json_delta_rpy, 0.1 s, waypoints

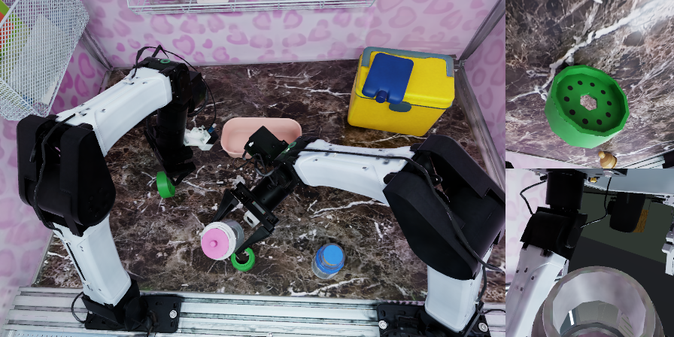R 138 89 150, -69 70 -17, -68 -72 -14, 66. L 309 254 105, -23 34 -91, -83 -56 0, 90. Camera -4 -8 699, 46 9 -88, 4 -100 -8

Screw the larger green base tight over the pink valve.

{"right": {"position": {"x": 0.0, "y": 0.4, "z": -0.7}, "rotation": {"roll": -0.3, "pitch": -0.2, "yaw": -0.1}, "grip": 0.26}, "left": {"position": {"x": -8.2, "y": 8.0, "z": -26.4}, "rotation": {"roll": -0.2, "pitch": 0.3, "yaw": -18.2}, "grip": 0.99}}
